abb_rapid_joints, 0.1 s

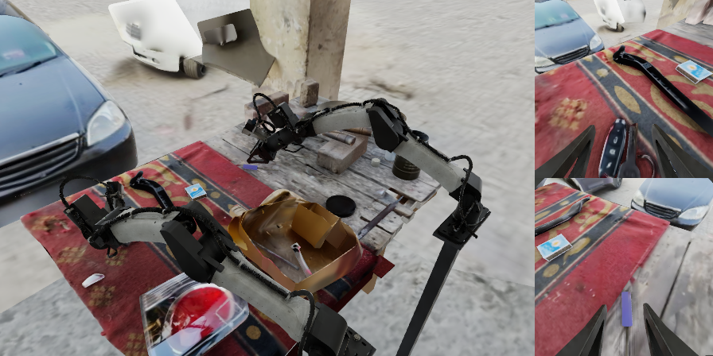R joints 19 155 132 -17 -13 -11, 642 -53 53, 63 45 -63, 58 -82 0, 47. L joints 20 159 137 -23 47 38, 652 415 53, 70 -52 -49, -61 -80 -2, 72. Camera -166 640 758, 58 -55 -60, -69 -73 0
T_ROB_R: MoveAbsJ [18.6,154.7,131.9,-17.3,-13.0,-10.7], vmax, fine, tool0;
T_ROB_R: g_MoveTo 47.0;
T_ROB_L: MoveAbsJ [19.7,159.2,136.9,-23.4,46.6,38.0], vmax, fine, tool0;
T_ROB_L: g_MoveTo 71.9;

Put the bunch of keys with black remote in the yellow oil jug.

T_ROB_R: MoveAbsJ [17.6,156.0,129.1,-13.0,-15.1,-12.7], vmax, fine, tool0;
T_ROB_R: g_MoveTo 41.3;
T_ROB_L: MoveAbsJ [19.4,159.5,135.8,-22.1,46.9,38.2], vmax, fine, tool0;
T_ROB_L: g_MoveTo 72.5;
